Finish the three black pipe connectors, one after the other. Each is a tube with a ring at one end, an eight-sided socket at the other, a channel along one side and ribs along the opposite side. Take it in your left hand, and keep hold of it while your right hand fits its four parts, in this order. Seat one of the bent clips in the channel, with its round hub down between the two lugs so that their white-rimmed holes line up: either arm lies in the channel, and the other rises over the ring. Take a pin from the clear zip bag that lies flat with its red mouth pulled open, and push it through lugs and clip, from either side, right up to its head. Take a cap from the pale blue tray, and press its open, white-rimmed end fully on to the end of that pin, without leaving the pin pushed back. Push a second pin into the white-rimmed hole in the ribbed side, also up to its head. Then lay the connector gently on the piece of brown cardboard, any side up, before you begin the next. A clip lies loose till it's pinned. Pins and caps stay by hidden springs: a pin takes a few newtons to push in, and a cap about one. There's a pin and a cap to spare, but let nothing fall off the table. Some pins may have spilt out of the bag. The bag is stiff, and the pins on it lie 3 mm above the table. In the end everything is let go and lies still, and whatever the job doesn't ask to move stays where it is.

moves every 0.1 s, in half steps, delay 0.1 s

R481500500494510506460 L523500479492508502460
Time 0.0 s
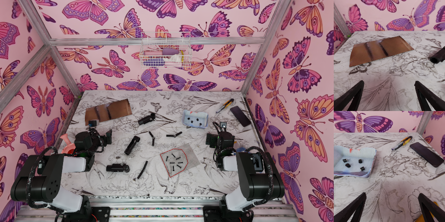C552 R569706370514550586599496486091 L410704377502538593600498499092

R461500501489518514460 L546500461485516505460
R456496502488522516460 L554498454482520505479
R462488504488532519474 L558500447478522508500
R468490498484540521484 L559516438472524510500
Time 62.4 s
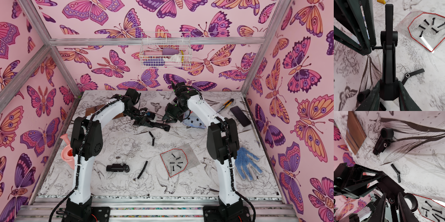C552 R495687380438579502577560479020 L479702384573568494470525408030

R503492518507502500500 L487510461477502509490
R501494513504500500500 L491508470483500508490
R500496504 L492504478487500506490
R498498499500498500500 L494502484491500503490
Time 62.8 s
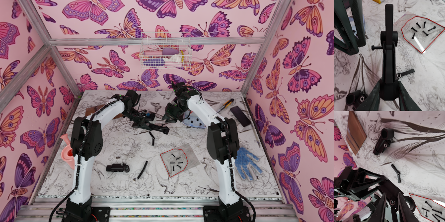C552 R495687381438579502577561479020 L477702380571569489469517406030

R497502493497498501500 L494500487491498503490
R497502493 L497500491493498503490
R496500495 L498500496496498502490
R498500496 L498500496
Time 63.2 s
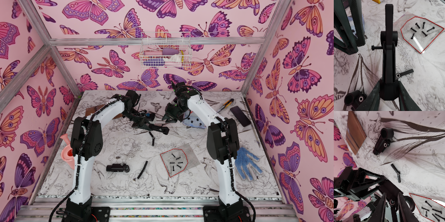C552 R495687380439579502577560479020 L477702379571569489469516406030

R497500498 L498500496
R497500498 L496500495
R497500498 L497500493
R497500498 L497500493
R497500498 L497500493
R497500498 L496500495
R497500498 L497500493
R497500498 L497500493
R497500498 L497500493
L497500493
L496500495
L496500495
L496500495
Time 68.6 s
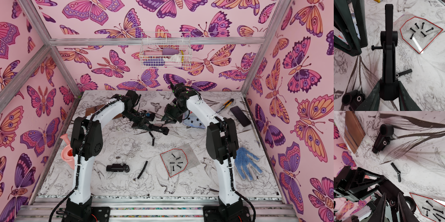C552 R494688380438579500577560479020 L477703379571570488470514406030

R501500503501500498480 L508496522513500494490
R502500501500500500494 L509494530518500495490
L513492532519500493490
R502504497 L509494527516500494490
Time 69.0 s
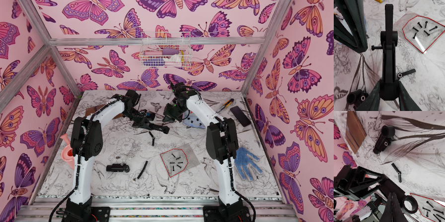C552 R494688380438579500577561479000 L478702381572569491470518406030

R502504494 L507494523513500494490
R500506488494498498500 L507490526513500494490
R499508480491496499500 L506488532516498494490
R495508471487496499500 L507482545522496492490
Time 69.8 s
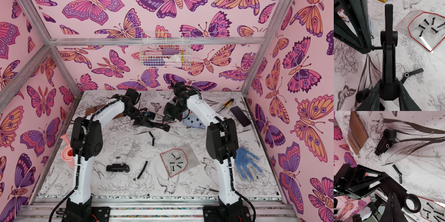C552 R494687381438578502576562480000 L479702384573569495471525408030

R493516455482494498500 L514472559531496489490
R491516454481494497500 L515470562532496487490
R491516454479492499500 L516468565534496488490
R491516454479494499500 L511472553528496490490
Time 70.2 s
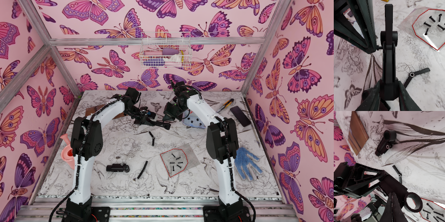C552 R494687382438578503576562481000 L479701387574568499471530409030

R493516452479494499500 L510474547523496491490
R495516459482494498500 L508480529514498493490
R497514465485494497500 L504486517508498495490
R497514467487496499500 L503490509505500496490
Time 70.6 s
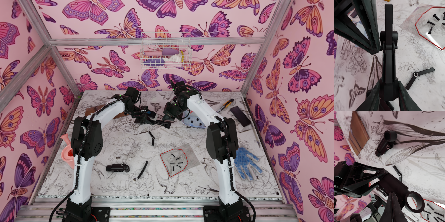C552 R494687382437578503576562481000 L480701389574567501472533410030

R498514470488496497500 L501492503502500497490
R499512476489496498500 L501494498498500499490
R500512478491496496500 L499496494497500498490
R500512481492498497500 L497498491494502498490
R500510486495498497500 L498500489494502498490
R500508488 L499500487494502498490
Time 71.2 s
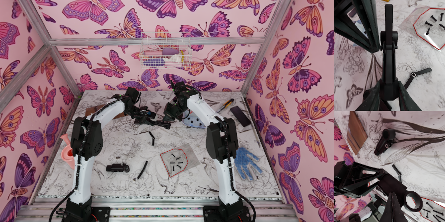C552 R494687381438578502577561480000 L480701388574568500471531409030

R500508488 L500498493
R500508488 L500496496
R500508488 L501496498
R500508488 L503496499
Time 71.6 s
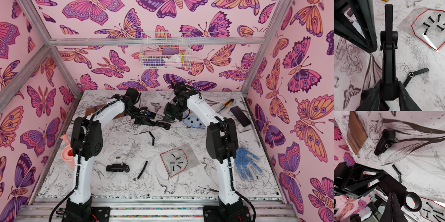C552 R494687381438578502577561480000 L479701387573568498471529409030

R500506488 L503496499
R501506491 L503496499
R502504494 L503496499
R502504497 L503496499
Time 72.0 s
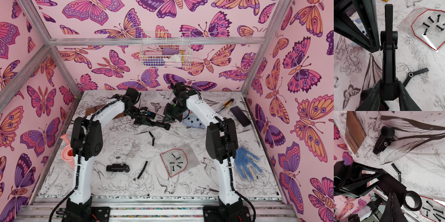C552 R494688380438579500577560479000 L479701387573568498471529409030

R502504497 L503496499
R502504497 L503496499
R502504497 L502496501
R502504497 L503496499
R502504497 L503496499
R502504497 L503496499
R501504498 L502496501
R501504498 L503496499
R501504498 L503496499
R499506487496498500500 L505488515509500494490
R495510478490496501500 L508480529515498491490
R493512470487496501500 L508472539519496489490
R492514461483494501500 L510464551525496487490
R490514463483494501500 L511464553525496487490
R490514463483496501500 L514462552528496487490
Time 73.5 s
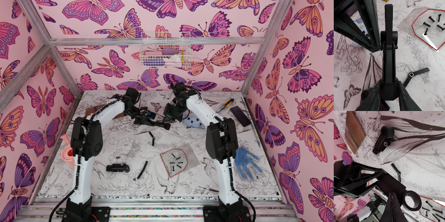C552 R494688380439579500577560480000 L479701387573568499471529409030

R490514463483496501500 L514464549525496487490
R490514463483496501500 L512464548525496487490
R493510470487496501500 L511470535518498490490
R495508475490498501500 L510476525513500491490
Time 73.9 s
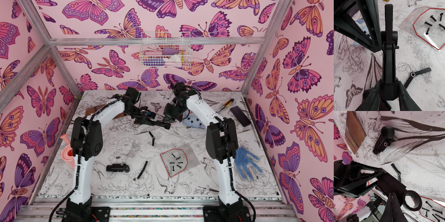C552 R494688380439579501577560480000 L479701388574568500471531409030

R496508481490498501500 L510480518510500492490
R496506483493498500500 L509484513507500493490
R497504486494498501500 L506486509506500494490
R498504489 L504490505503500495490
R500502493497500501500 L503494499500502496490
R499502497 L502496494498502496490
R499502497500500500500 L502498494
L502498494
L500496496
L502496497
L502496497
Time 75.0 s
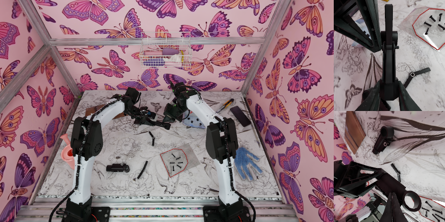C552 R494688380439579500577560480000 L479701387573568499471530409030

L502496497
L503496499
R498496499 L503496499
R498494499 L503496499
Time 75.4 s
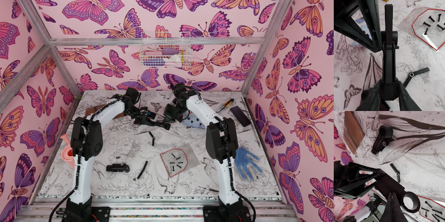C552 R494689380439579500578560479000 L479701387573568499471529409030

R498494499 L503496499
R500494500 L503496499
R498494499 L503496499
R500494500 L503496499
R500494500 L503496499
R512488526500502500500 L496500483490502501490
R523482553501504498500 L488506466481500507490
R535476579501506498500 L481512452472500510490
R535486563499506497500 L483510460476500511490
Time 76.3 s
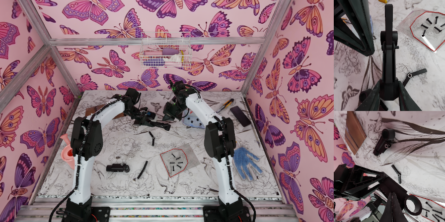C552 R494687384439579501578560480000 L479701385573568496471526408030

R552502538497518491500 L480508457477486509490
R559514516495530482500 L479506455478470505490
R561516513497542479520 L478502460482456503490
R561496523507550478520 L485488483491448499490
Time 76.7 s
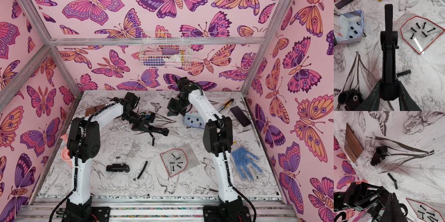C552 R500691390444583503579554471003 L476704375571570491476512404030

R563472536517554480514 L491484503498444499490
R563462546522556481500 L492488512500440500490
R564468548520556480500 L493496515500438500490
R566480545518558479500 L491498513500438500490
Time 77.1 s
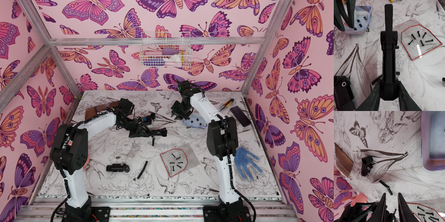C552 R507693390457589513578544455020 L473702368573568505500507400030

R568488542517558478500 L491496518502436501490
R571486538517558478500 L490492520502436501490
R571480541520558477500 L489488521503434499490
R574476540520560477500 L486488522503434499490
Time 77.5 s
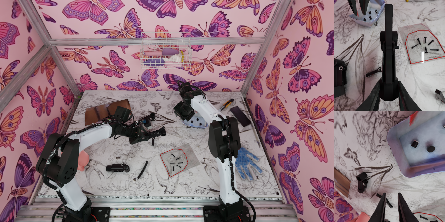C552 R515697393474594523570535438020 L472702364569569521526503403030

R576476537520560477500 L482490521503432499490
R575478534518560476500 L482490521503432499490
R570484535517556478500 L480490520503432499490
R562490537515548481500 L480488523506436499490
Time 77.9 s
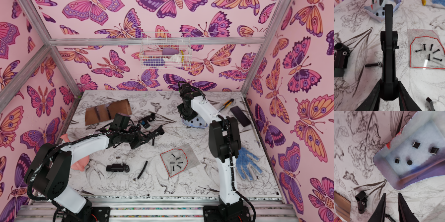C552 R523699396492595531557530423020 L471702360562570535550499414030

R548494536512540484500 L480488528507444500490
R534502536511528490500 L481488530509454501490
R526508533507520493500 L481488533509462501490
R519510529506514494500 L483490530509468501490
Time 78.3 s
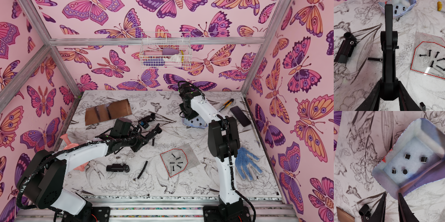C552 R527700399503594535547529417020 L470702359554571546566498425030

R516508531508510495500 L485490526509472501490
R516506531507510497500 L488490523511474502490
R514502533508508498500 L489488524511476502490
R514498530508508498500 L489488524511476502490
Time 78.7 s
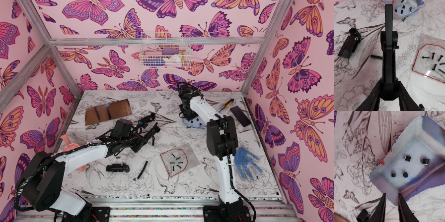C552 R527703400505594534546528416020 L469702358550572549573497431030

R513494525508508498500 L488488523511474502490
R513490525508508498500 L488490523511476502490
R514490523508508498500 L488490523512478500490
R514492523508508498500 L488488526512482500490
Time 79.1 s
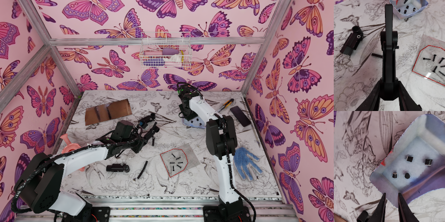C552 R527703401505594535546529416020 L469701358547572551576497435030

R515492521507508497500 L490488527512484500490
R515492521507508497500 L493486526513486501490
R516492520507508497500 L493486526513488501490
R516494520507508497500 L494486525513488501490
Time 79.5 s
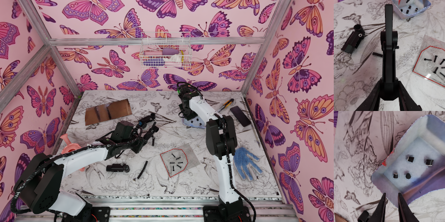C552 R527703401505593535546529416020 L468702358546572552578496438030

R516494520507508497500 L494488525512490503490
R516494520507508497500 L494488525512490503490
R516494520507508497500 L494488525512490503490
R516494520507508497500 L494488525512490503490
R513494518506506499500 L494488525512490503490
R509494513 L493488522511490502490
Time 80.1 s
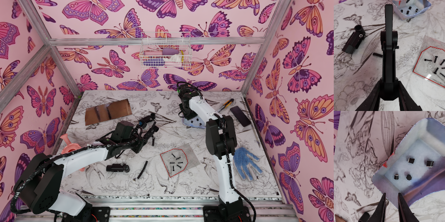C552 R527703402507593536545530416020 L468701358545572553578497438030

R507496507 L495490518509492501490
R505498503 L497494512506494499490
R502498504 L499496509
R503498502 L498498506
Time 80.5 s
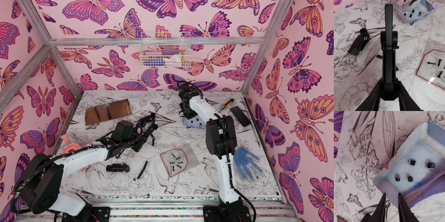C552 R528702403507593537544531416020 L468700360543570557580499440030

R503498502 L497500505
L498500503
L498500503
L498500503
L498500503
L498500503
L498500503
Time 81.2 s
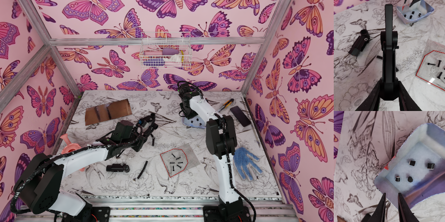C552 R528702403507593537544531415020 L468700361543569558580499440030

hold
hold
hold
hold
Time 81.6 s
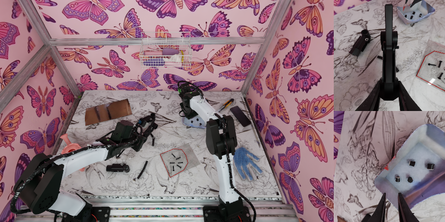C552 R528702404507592537543531415020 L468700361543569558581500441030

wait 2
R502520501494502498500
R501538503491502496500
R503542499489502498500
R506548490486502496500
R508540488488502497500
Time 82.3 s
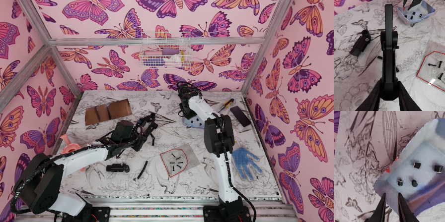C552 R528706406508593536543529415020 L468700361543569558581500441030

R506534490488502497500
R505530492488502497500
R504526491489500498500
R506524487489500498500
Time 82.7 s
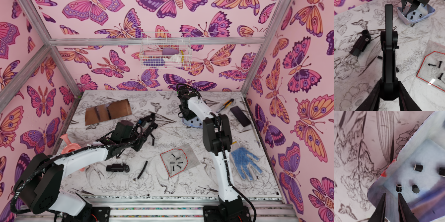C552 R528711406509594533542527413020 L468700361543569558581500441030

R505526484489500498500
R505528484489500498500
R504528486489500498500
R504520486489500498500
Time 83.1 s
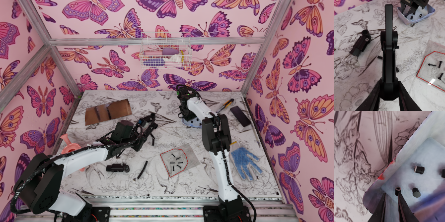C552 R528713406509594532542525413020 L468700361543569558581500441030

R504520486489500498500
R504520483489500498500
R505520482489500498500
R505520482489500498500
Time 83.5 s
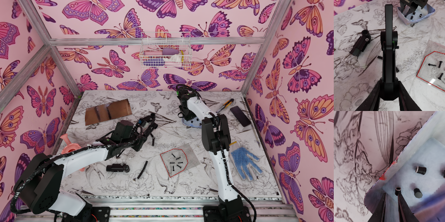C552 R528713407510594532542525413020 L468700361543569558581500441030

R505520482489500498500
R505520482489500498500
R505520482489500498500
R505520482489500498500
R505520482491500499500
R505520482491500499500
R505520482491500499500
R505520482491500499500
R504522479491500499500
R503524476491500499500
R503522476491500499500
R503522476491500499500
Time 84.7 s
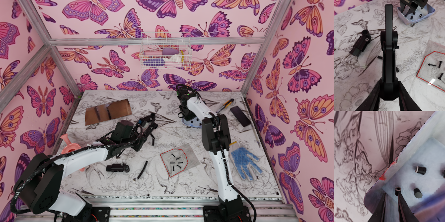C552 R528713407510594532542525413020 L468700361543569558581500441030

R503522476489500498500
R503522476489500498500
R503522476489500498500
R503522476489500498500
R503522476489500498500
R503522476489500498500
R503522476489500498500
R505522477489500498500
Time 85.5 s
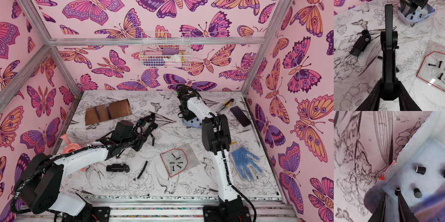C552 R528713407510594532541525413020 L468700361543569558581500441030

R504522479489500498500
R504522479489498498500
R502522478489498498500
R502522478489498498500
R501522479489498498500
R503522481489498498500
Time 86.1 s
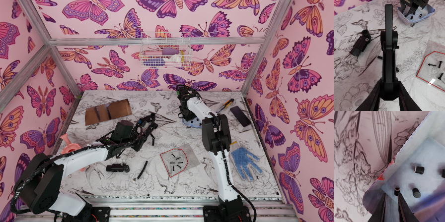C552 R528713406510594532541525412020 L468700361543569558581500441030

R503520481489498498500
R502520482491498499500
R502520482491498499500
R502520482491498499500
R502520482491498499500
R502520482491498499500
R501520484491498499500
R501520484491498499500
R501520484491498499500
R499518487493498500500
R497512493
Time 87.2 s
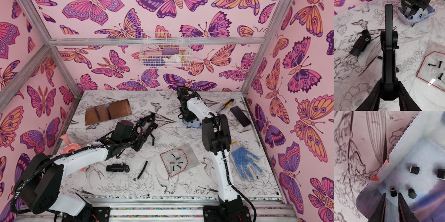C552 R529715404511595529542522412020 L468700361543569558581500441030

R496500500
R496502500
R496502500
R496502500
R496500500
R496502500
R496502500
R496502500
R496502500
R496502500
R494504501
R494506501
R494506501
R494506501
R494506501
R494506501
R494506501
R494506501
R496506502
R496506502
R496506502
R497506501
R496504502
R497504501
R497504501
R499504502
R497504501
R497504501500500500481
R496504502500500500481
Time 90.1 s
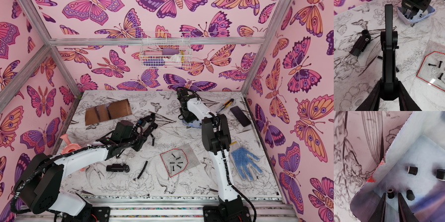C552 R529716404511595528542521411015 L468700361543569558581500441030

R499504502500500500491
R501504503500500500491
R501504503500500500491
R498504503
R498504503
R498504503
R499504502
R499504502
R501504503
R501504503
R499504502
R498504503
R498504503
R501504503
R499504502
R499504502
R501496498
R504488493
R504488493
R503488492
R502458494 L512506481503506499490
R499428497 L526512460507510497490
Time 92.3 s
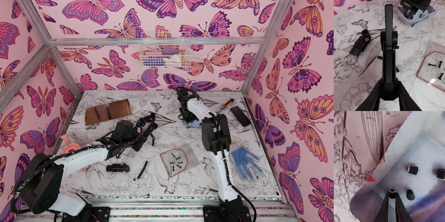C552 R529716404511596528542521411010 L468700361543569558581500441030

R499410497 L534512451509514494490
R494388501504492500491 L527496470510510492490
R494386491504486500491 L517470499514502490490
R496400483500484500491 L513458513515500488490
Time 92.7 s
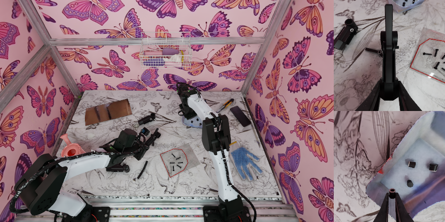C552 R528707404509596527543520412010 L471707353545571554577500436030

R490408475503472502491 L510460511513498491490
R483414468507460507491 L505468508510498492490
R478422457509450508491 L503472507507498493490
R469418463516444512491 L504474505506500494490
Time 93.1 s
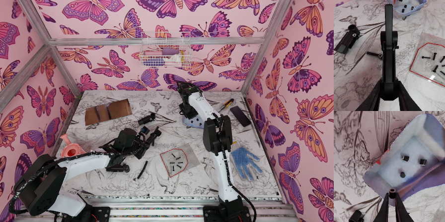C552 R527703398505598520553515417010 L471705354546568556577501436030

R461414475521442516491 L504474505506500494490
R457418477522440517491 L504474505506500494490
R456424476521438516491 L504474505506500494490
R455428474521438516491 L504474505506500494490
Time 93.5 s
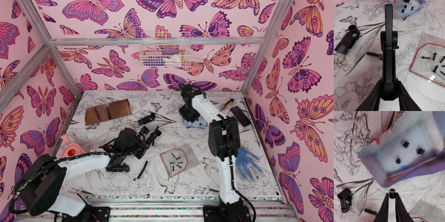C552 R525700389493598519572518433010 L471705354546568556577501436030

R453428473521438516491 L504474505506498494490
R455426471520438517491 L504474505506498494490
R456426469520438517491 L504476505506498494490
R457426467520438517491 L502480504505500496490
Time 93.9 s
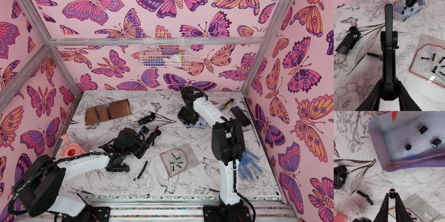C552 R521698383481597515586524455010 L472704354547568557577501436030

R459430464520438517491 L502482504505500496490
R458430461520438517491 L505482503505500496490
R458432459517436518491 L502482504505500496490
R457432456517436518491 L502482504505500496490
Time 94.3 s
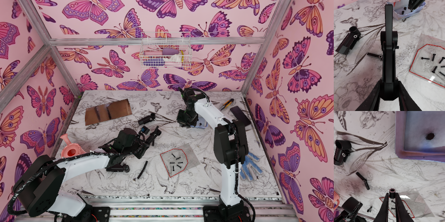C552 R518696378471595510593530477010 L472704354547568557577501436030

R459434452515436517491 L502482504505500496490
R461436446515438517491 L505482503505500496490
R462434445513438518491 L505482503505500496490
R463436443513438518491 L502484504
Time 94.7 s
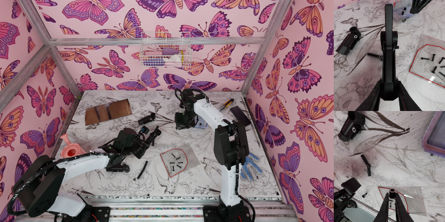C552 R513694371462593500592538508010 L472704354547567557577501436030

R463436443513438518491 L502486504
R464434446514438519491 L503486502
R462432447513436520491 L503488502
R461430449515436521491 L502488504
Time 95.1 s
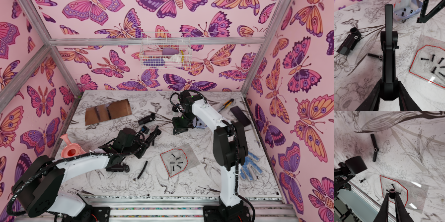C552 R509693363458590488584543532010 L472704354547567557577501436030

R458434451513438520491 L502488504
R454448449510440518491 L503488502
R448462462509456513491 L503488502
R450474475506472509491 L502488504
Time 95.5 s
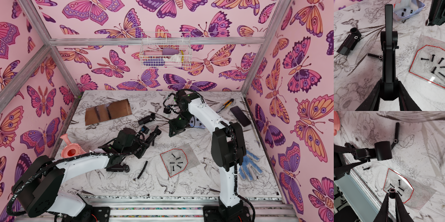C552 R504688358457588479568547556010 L472704354547567557577501436030

R456480486506484506491 L502488504
R470474495506492506491 L503488502
R473472502506496506491 L503488502
R475470503507498504491 L502488504
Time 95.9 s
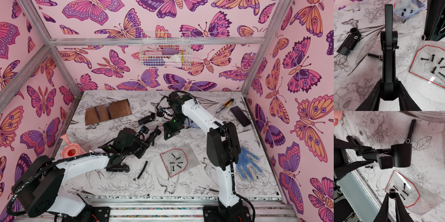C552 R499690356459587475563548561010 L472704354547567557577501436030

R472472503507498504491 L502488504
R471474500507498504491 L503488502
R475476503507500504491 L503488502
R475476505507500504491 L503488502
